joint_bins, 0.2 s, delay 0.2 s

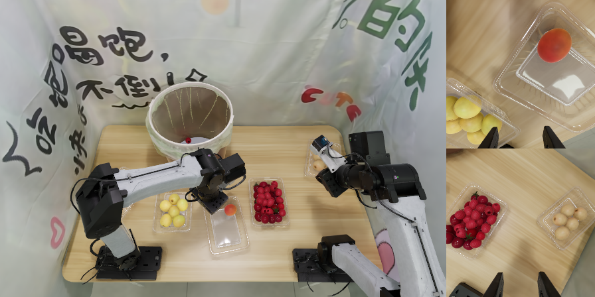R joints 7 51 66 -76 -7 -28, 189 -267 244, 47 18 -86, 56 -82 14, 34. L joints -60 96 73 -70 -1 -17, 147 62 109, -1 3 -100, -68 -73 -2, 43. Camera -152 21 898, 54 0 -84, 1 -100 1

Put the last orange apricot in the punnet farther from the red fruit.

128 128 128 128 128 128 93 126 140 141 127 129 121 114
